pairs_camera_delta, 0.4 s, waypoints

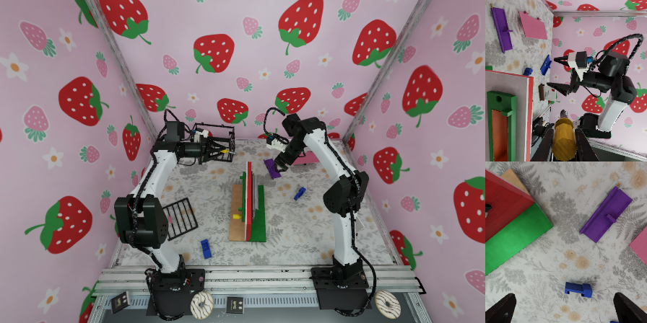R 177 9 867, -23 52 82, 60 -59 54, 91. L -80 -44 766, 93 -1 38, 28 -66 -70, 19. Camera 878, 0 -62 -78

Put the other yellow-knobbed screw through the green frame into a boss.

R: position x=+52 y=+52 z=+45 rotation rx=-9.5 ry=+14.6 rz=-4.0 grip=+1 | L: position x=-9 y=+24 z=+49 rotation rx=-11.9 ry=+1.3 rz=-7.1 grip=-13
